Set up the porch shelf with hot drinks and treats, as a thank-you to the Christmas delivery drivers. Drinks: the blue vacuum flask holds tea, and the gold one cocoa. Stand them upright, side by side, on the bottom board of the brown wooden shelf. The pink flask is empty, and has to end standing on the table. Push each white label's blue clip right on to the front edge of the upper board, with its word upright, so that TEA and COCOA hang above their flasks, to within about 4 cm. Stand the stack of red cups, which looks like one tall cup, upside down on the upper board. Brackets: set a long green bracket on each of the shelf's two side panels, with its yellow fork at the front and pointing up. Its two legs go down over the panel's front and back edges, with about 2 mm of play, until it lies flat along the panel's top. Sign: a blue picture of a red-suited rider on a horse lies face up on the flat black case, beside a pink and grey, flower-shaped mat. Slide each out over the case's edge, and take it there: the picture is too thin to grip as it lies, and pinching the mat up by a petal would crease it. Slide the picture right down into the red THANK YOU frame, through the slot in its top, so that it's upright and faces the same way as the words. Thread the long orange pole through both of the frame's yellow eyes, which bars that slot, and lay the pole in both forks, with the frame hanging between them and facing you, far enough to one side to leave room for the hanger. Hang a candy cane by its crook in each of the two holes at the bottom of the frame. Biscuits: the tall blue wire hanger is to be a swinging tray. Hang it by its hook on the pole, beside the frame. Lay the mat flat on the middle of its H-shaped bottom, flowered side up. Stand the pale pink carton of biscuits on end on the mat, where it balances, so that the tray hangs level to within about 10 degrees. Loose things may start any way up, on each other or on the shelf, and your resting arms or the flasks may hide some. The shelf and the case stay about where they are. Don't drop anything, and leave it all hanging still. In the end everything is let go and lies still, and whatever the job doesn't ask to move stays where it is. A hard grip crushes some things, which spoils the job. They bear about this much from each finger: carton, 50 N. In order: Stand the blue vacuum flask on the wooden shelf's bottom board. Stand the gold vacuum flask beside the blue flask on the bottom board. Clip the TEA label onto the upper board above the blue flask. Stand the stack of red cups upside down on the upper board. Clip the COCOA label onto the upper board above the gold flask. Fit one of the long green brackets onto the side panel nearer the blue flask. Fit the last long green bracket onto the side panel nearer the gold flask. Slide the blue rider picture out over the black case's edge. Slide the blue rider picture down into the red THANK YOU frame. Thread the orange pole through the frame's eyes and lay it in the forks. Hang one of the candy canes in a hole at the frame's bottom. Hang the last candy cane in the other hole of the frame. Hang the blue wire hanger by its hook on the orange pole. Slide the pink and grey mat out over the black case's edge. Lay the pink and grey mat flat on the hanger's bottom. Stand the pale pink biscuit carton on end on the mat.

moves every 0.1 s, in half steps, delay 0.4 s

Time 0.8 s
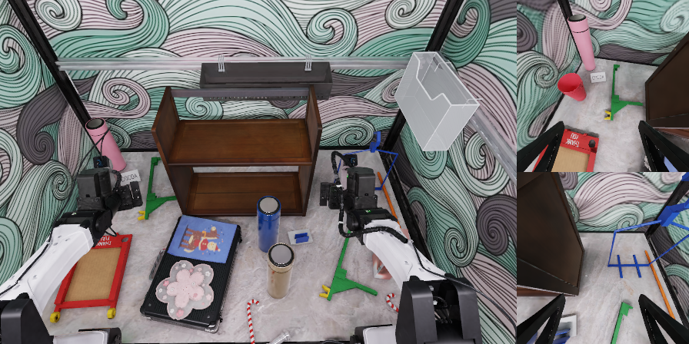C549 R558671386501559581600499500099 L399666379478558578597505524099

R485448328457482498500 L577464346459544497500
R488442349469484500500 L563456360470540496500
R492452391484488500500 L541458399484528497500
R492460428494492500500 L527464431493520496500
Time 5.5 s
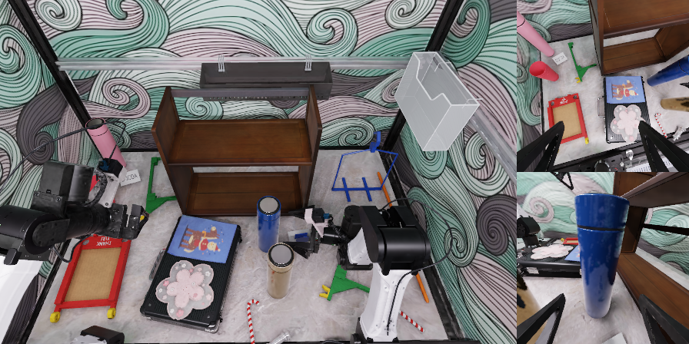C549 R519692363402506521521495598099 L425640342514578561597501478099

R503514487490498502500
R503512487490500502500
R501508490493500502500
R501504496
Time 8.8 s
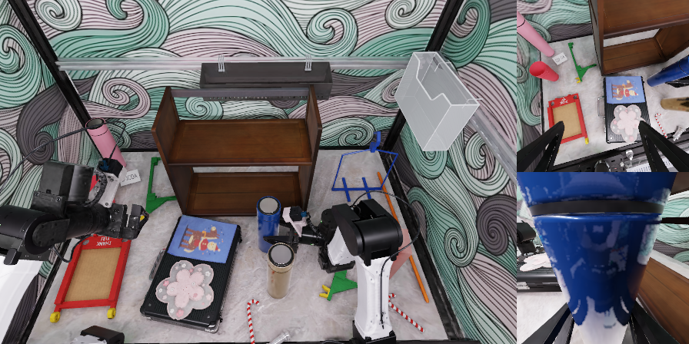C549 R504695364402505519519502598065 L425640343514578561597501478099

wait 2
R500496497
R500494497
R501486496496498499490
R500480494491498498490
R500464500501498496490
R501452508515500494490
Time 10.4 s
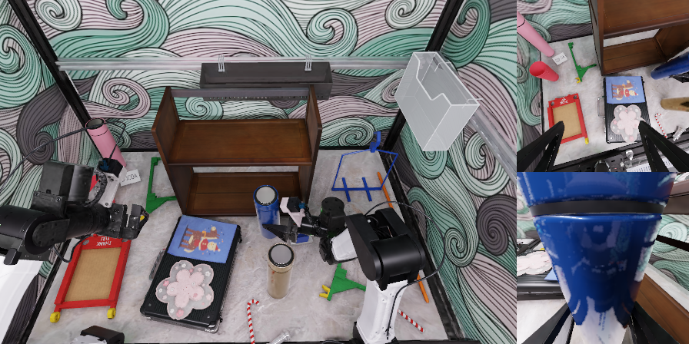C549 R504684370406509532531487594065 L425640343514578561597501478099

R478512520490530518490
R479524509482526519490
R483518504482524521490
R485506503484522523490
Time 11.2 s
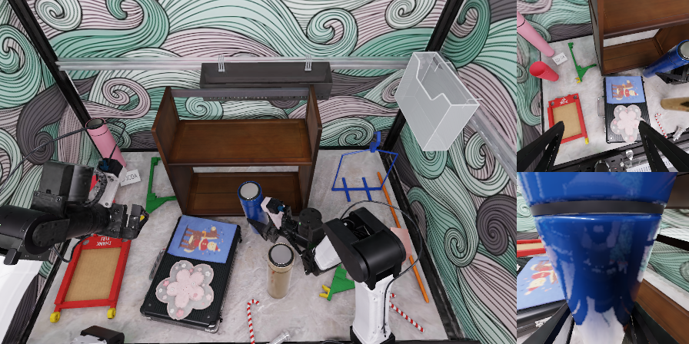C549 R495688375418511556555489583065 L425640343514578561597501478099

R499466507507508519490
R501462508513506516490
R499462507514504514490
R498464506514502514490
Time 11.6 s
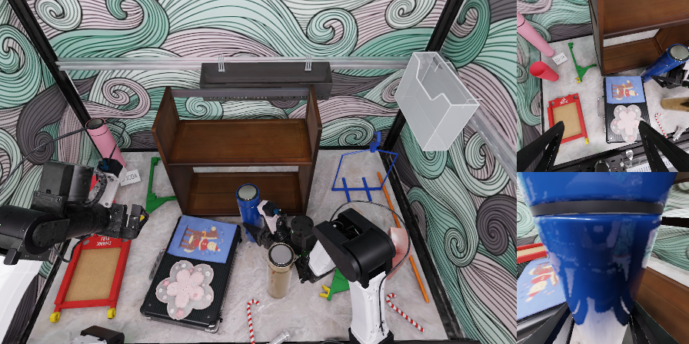C549 R492693374421514560561500579065 L425640343514578561597501478099

R497464503512500513490
R497464503514500512490
R496466502514500509490
R497470503512500507490
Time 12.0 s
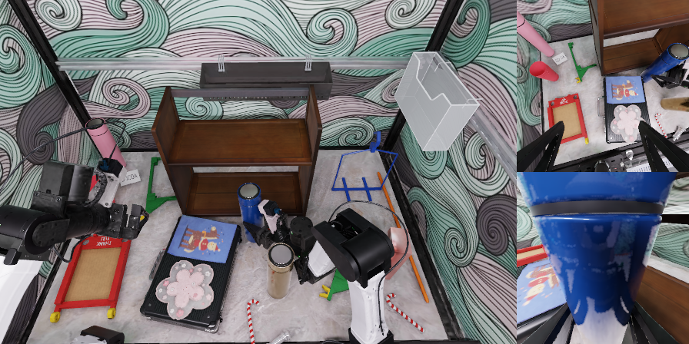C549 R493693374423513562563503577065 L425640343514578561597501478099

R499478502510500506490
R499484502507500504490
R500492503
hold
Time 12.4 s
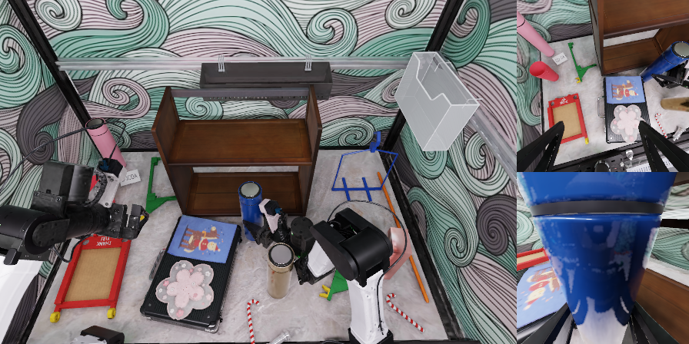C549 R492691374423509563563503577065 L425640343514578561597501478099

hold
hold
hold
R499502510
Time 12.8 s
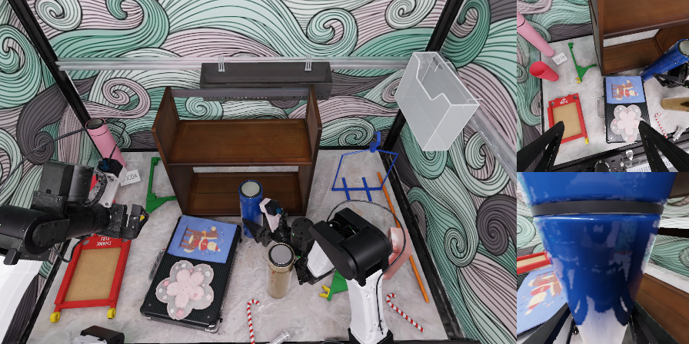C549 R492688374423505563563502577065 L425640343514578561597501478099

R499504520498498499490
R498506527
R500508531
R503512521
R499514510495498496490
R499514502495498496490
R497514500495498496490
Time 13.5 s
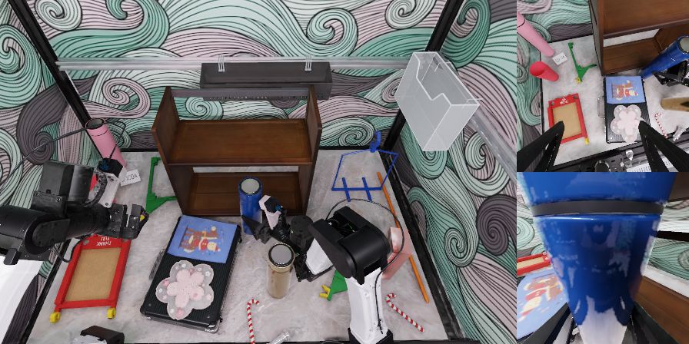C549 R492687377423503564564501577065 L425640343514578561597501478099

R497514500494498498490
R497512500494498498490
R497512500495498496490
R498508499
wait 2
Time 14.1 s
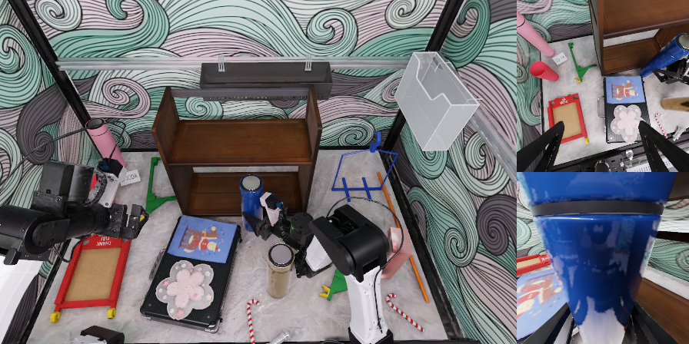C549 R492688379423504564564501577065 L425640343514578561597501478099

hold
R500496500
R500496500
R500496500
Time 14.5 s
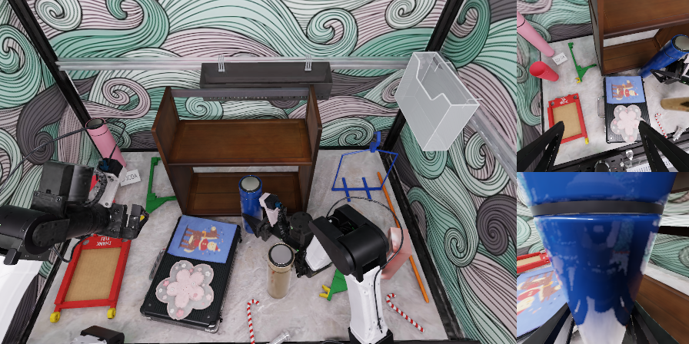C549 R492689379423506563564502577065 L425640343514578561597501478099

R500496500
R500496500
R500496500
R500496500
R499498507
R498500512499498502490
R497506529496496499490
R498514543493496496490
R501522555490498497490
R499528560490498497490
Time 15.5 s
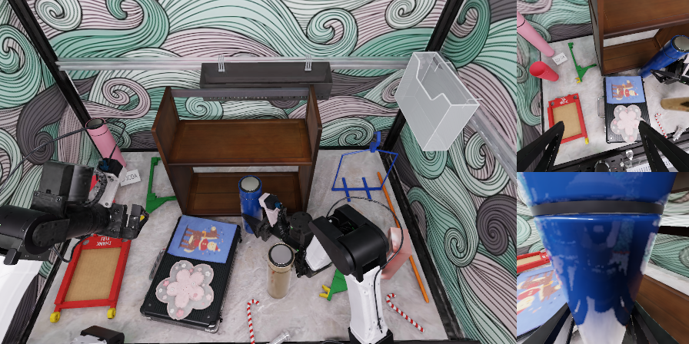C549 R492689379423506563563502577065 L425640343514578561597501478099

R501526561491498495490
R501522564493498496490
R503514562496500499490
R502512559497500500490
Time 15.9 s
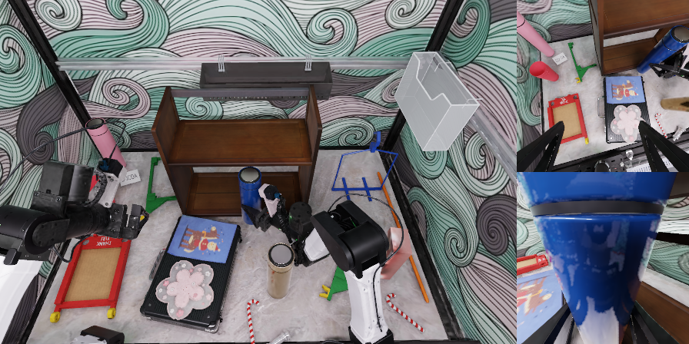C549 R491687387422505563563501578065 L425640343514578561597501478099

R501518545
R502522535496500499490
R502526520
R501528511
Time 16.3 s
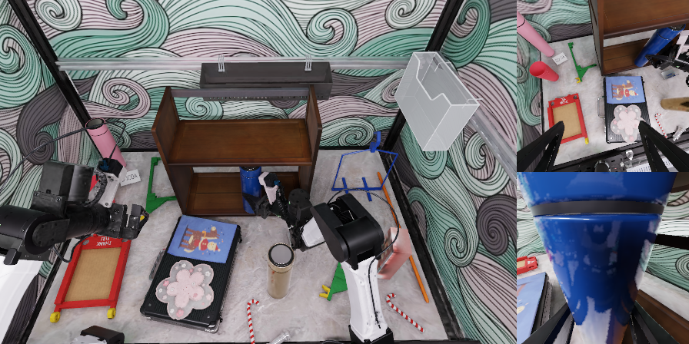C549 R492687398422504563563501578065 L425640343514578561597501478099

R500528506
R502524504
R502520504
R502516504
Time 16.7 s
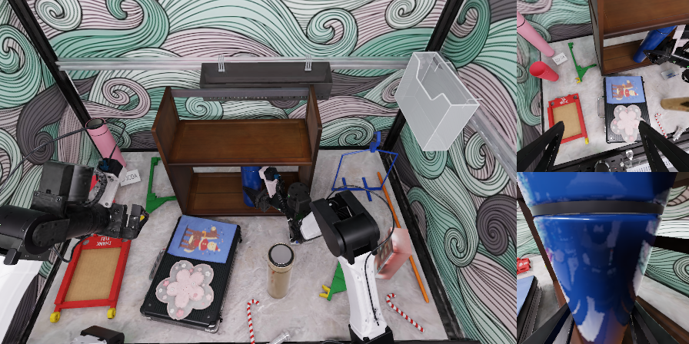C549 R492688403423504563563501577065 L425640343514578561597501478099

R502512504
R502510504
R502508504
R502508504
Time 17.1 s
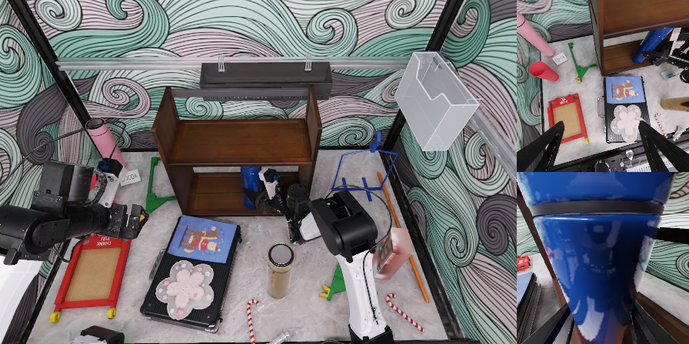C549 R492691403423506563563502578065 L425640343514578561597501478099

R503508503
R503508503
R503508503500500500526
R502508501498500499526
R502508501498500499523
R501520496493500496500
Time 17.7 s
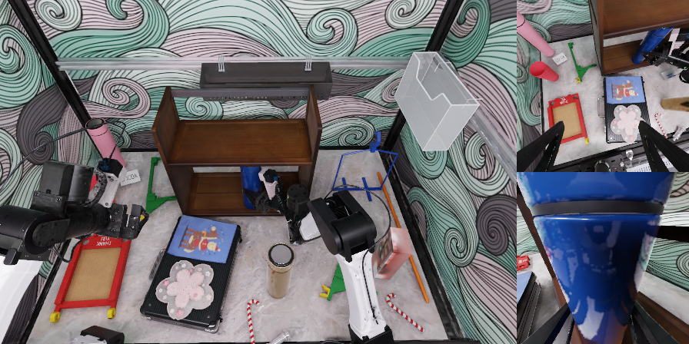C549 R491691404422506563563502578065 L425640343514578561597501478099

R501526496490500497500
R501526496490500497500
R501526496490500497500
R501524496491500498500
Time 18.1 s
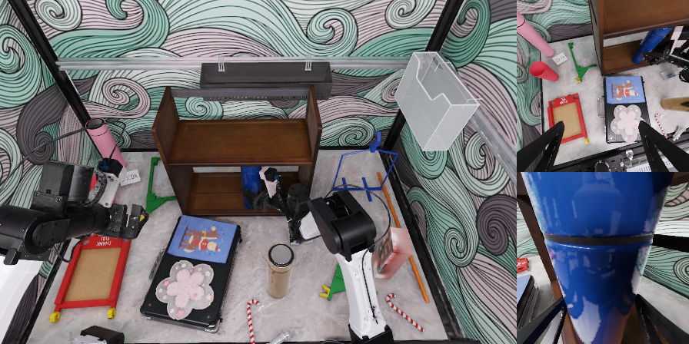C549 R492689405422502563563500578089 L425640343514578561597501478099

R501522496493500496500
R501516496
R501508496
hold
hold
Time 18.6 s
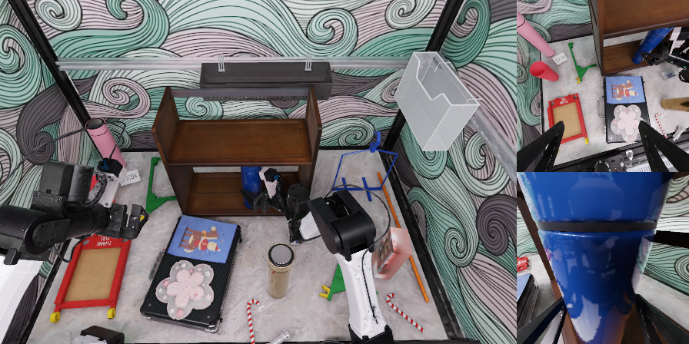C549 R492690404422504563563501578089 L425640343514578561597501478099

R500494500
R500494500
R499494502
R499494502
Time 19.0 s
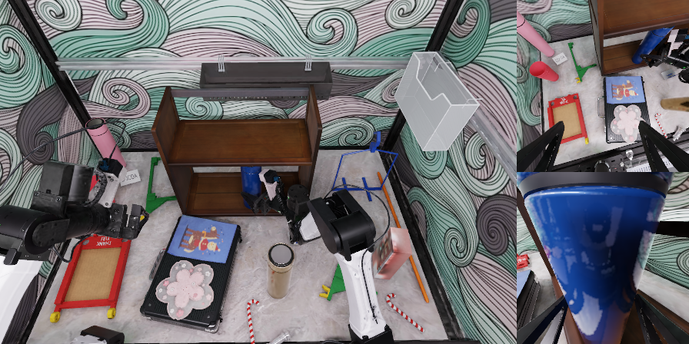C549 R492693404422506563563502578089 L425640343514578561597501478099

R499494502
R500494500
R500494500
R500494500
R506490492 L512504502507498498500
R513484485503498503500 L523506504514496496500
R534474469 L549510510536486488500
R552454457506498502500 L564508517552474481500
R564440455506506502500 L593518505559480474500
R566436456507510501500 L610518496560486469500
R556450453501512496500 L623524484556494464500
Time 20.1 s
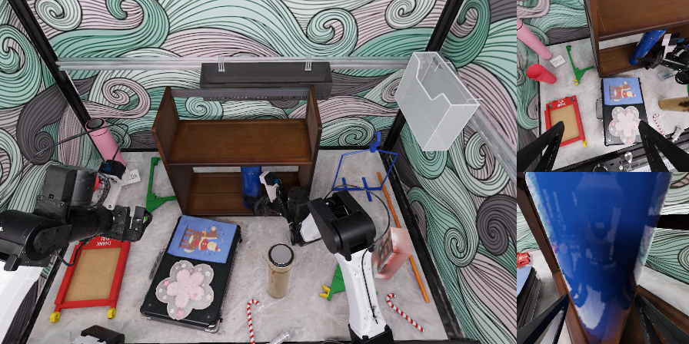C549 R493695402422509562563503578089 L428641342516575564597500475099

R548470446494512492500 L627524476555496463500
R547484425485508487500 L627530471551494462500
R553496406474504484500 L626528462548494462500
R568492388470500483500 L620538457542492465500
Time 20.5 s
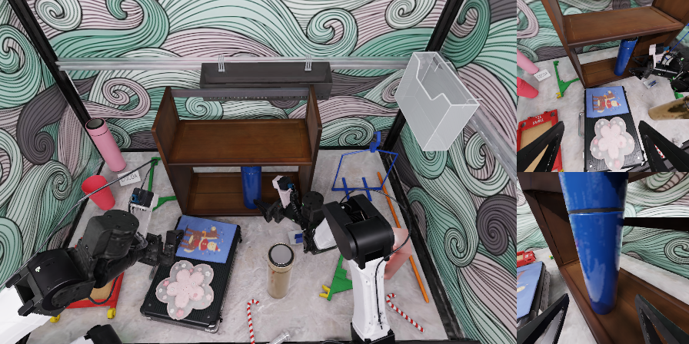C549 R503691394425511565566505575089 L447649336527557577595498468099

R577486377467494483500 L615546450537492468500
R585478383469496487500 L600552453530490473500
R584478390468498489500 L591554457526490478500
R580482408463504488500 L574544471522486480500
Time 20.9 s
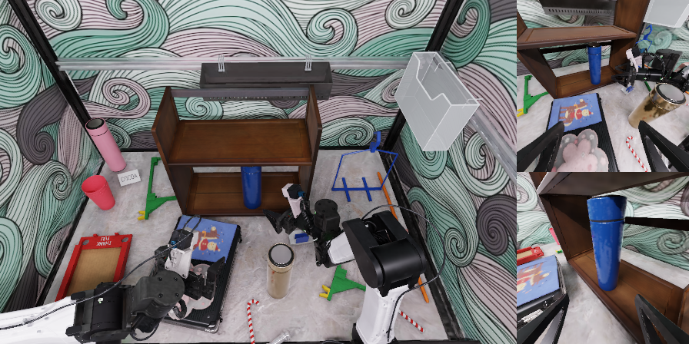C549 R511687381428520566568506573089 L471660327542536583590496457099

R577486418458510488500 L562544479519486484500
R572478424456512487500 L549534489517486486500
R570460429459512487500 L545524493514488486500
R572442424463512485500 L539516497512488486500
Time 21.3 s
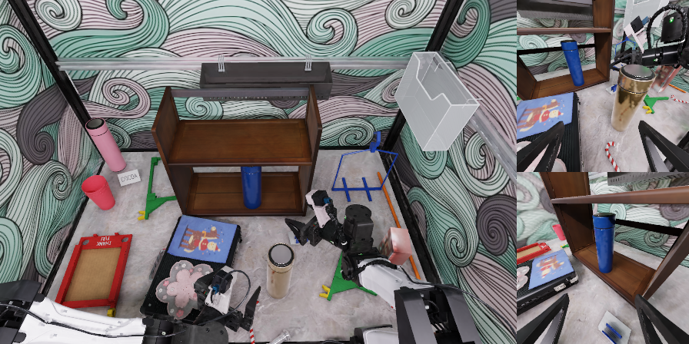C549 R527676366432527568572505570089 L490675317545524586588500453099

R569436417464510483500 L534516497512488489500
R575418430474514484500 L527520499509490492500
R577404442484518484500 L521524500509490495500
R563414462493516489500 L514522502510490498500
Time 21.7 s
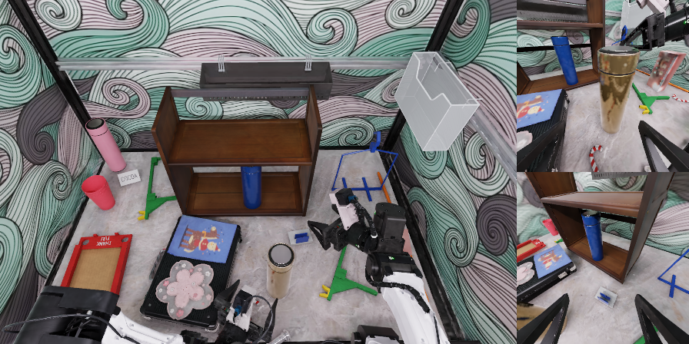C549 R542666359442540571579507560089 L499684315543517589590501456099

R546430476498512493500 L513520503510490498500
R517468483 L510520503510490498500
R500486487 L509520505510490498500
R491498489496496505500 L505518507508492499500
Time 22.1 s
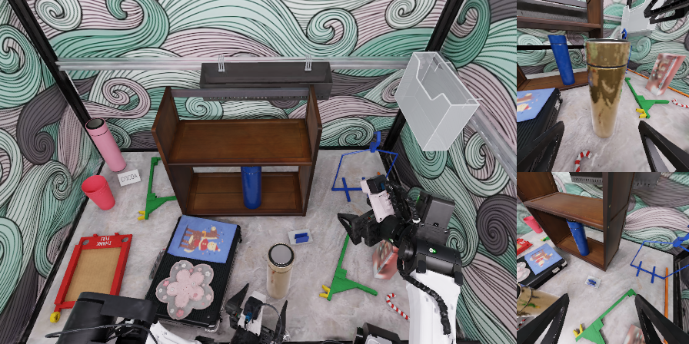C549 R558649353458549577588500547089 L504688315541511591591499459099

R489494491499496504500 L504518508507492501500
R491490492 L499514507506492502500
R491490492 L499514504505492504500
R492490494 L496514505503494505500
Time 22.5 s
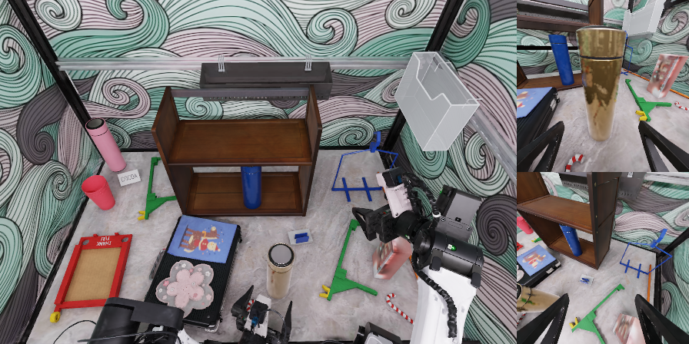C549 R563643351464550578590497543089 L507691315538507592592498462099

R495490496 L495514503503496505500
R497492497 L492516504502496507500
R498494499 L492518504502496507500
L492518504502496510500
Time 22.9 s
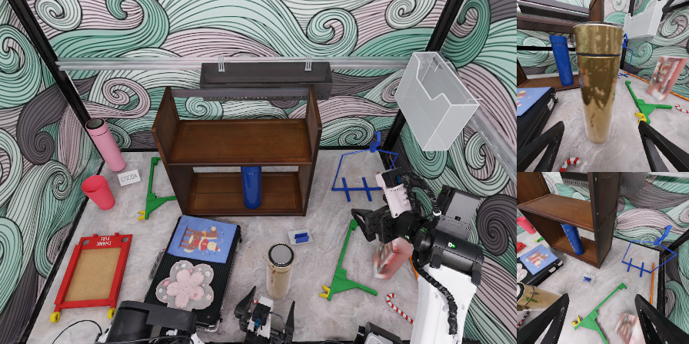C549 R562644351462551577590500544089 L508692315537504593593497463099

L492518504502496510500
L493516502501496508500
L495510503500498506500
L496506502
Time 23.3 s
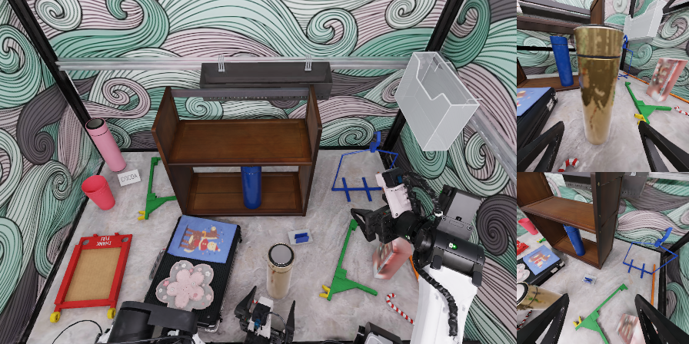C549 R562642350461550577589500545089 L508691315537504593593496463099

L499504502
L499504502
L499504502
hold
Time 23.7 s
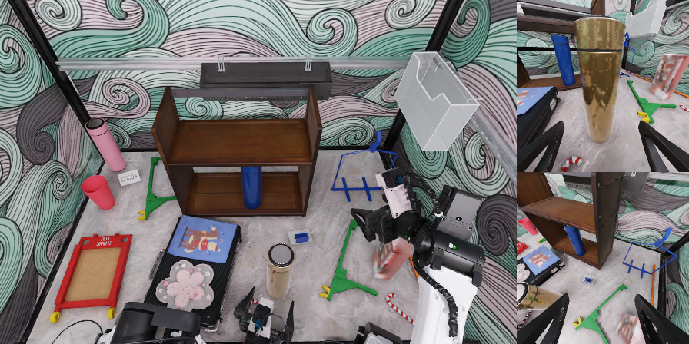C549 R562642350461550577589500545089 L508693315536504593593499464099

hold
hold
hold
L503500505
